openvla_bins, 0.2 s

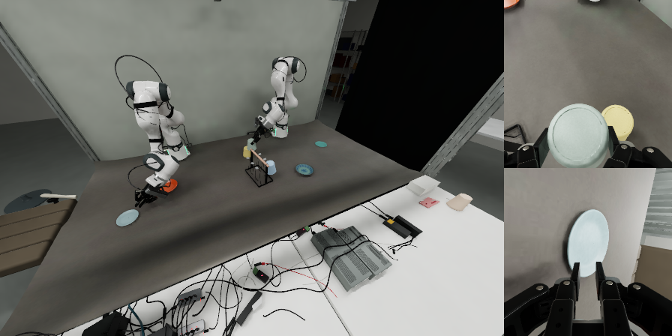R -680 222 962, -63 78 0, -49 -39 -78, 20. L 0 -216 1326, -61 62 50, 1 -62 78, 67. Camera 828, 0 -78 -62

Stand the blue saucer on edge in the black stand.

128 131 129 128 128 128 57 128 128 128 128 128 128 79
